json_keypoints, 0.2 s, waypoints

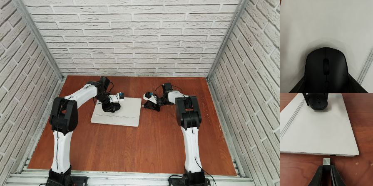R 467 -92 16, 4 86 -50, 100 -3 3, 13. L 442 126 33, 9 -30 -95, -96 -26 0, 58. Camera -133 -76 900, 63 2 -78, 2 -100 -2
{"right": {"points": [462.2, -195.7, 75.8, 450.8, -91.4, 15.1, 483.8, -92.6, 16.0]}, "left": {"points": [431.3, 162.3, 146.7, 403.9, 116.1, 32.5, 479.2, 136.6, 32.8]}}

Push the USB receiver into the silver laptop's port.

{"right": {"points": [461.6, -194.5, 74.2, 457.1, -91.1, 12.6, 477.1, -91.9, 13.2]}, "left": {"points": [432.2, 164.8, 134.5, 407.4, 119.2, 21.3, 472.2, 136.2, 20.1]}}
